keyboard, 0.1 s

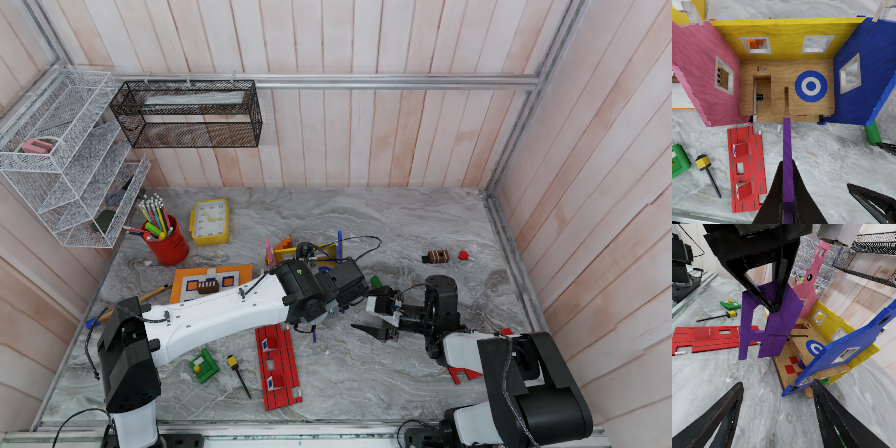R 54 758 376, -94 22 28, 21 -30 93, 67. L -54 721 376, -7 87 49, 99 0 14, 6. Camera 877, 0 77 64, 100 0 0

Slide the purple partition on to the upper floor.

L> f2 w1 x6
